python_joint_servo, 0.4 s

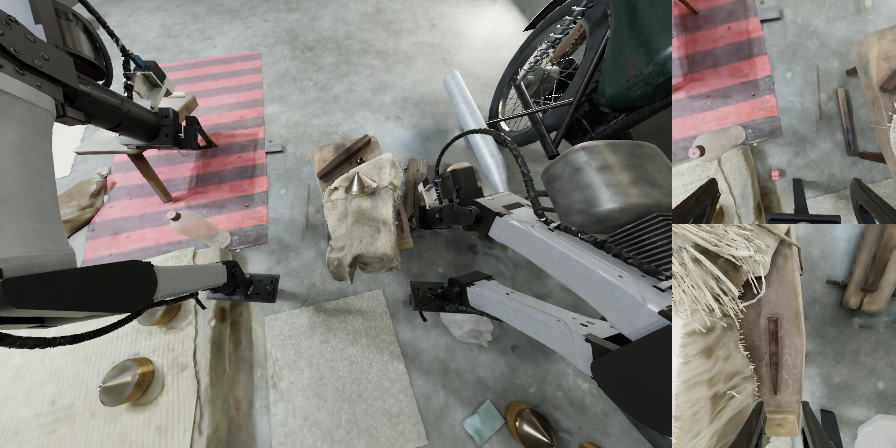R joints 18 63 34 -38 -8 14, 220 -217 342, 32 24 -91, 13 -97 -21, 27. L joints 13 77 99 -84 5 11, 272 360 583, 47 2 -88, 2 -100 -1, 93. Camera -39 5 884, 40 4 -92, 5 -100 -3
right.servo_j([0.310, 1.102, 0.599, -0.669, -0.132, 0.241])
right.gripper.move(0.027)
left.servo_j([0.229, 1.338, 1.722, -1.474, 0.084, 0.195])
left.gripper.move(0.093)

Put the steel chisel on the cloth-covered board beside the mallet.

right.servo_j([0.350, 1.142, 0.500, -0.456, -0.144, 0.309])
right.gripper.move(0.026)
